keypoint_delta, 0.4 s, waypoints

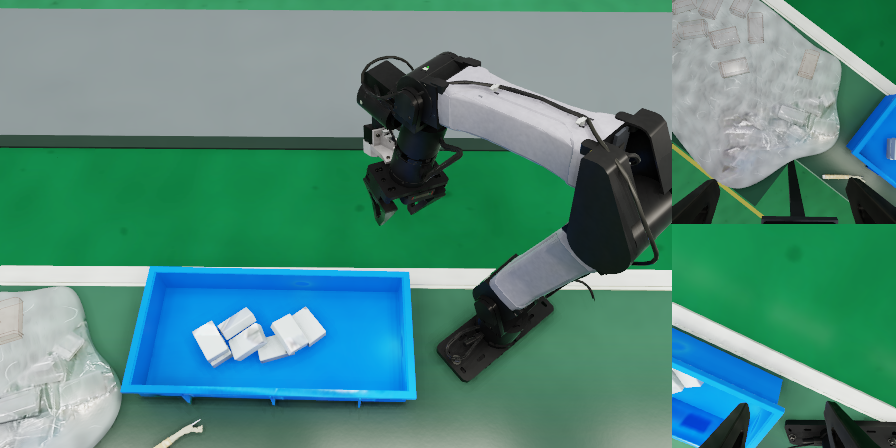R 93 681 446, -12 99 -9, 90 14 41, 56. L -444 505 122, -27 90 35, 80 0 61, 92. Camera 800, 0 85 53, 100 0 0

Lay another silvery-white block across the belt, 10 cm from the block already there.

R407493396472487498471503514 L500500500
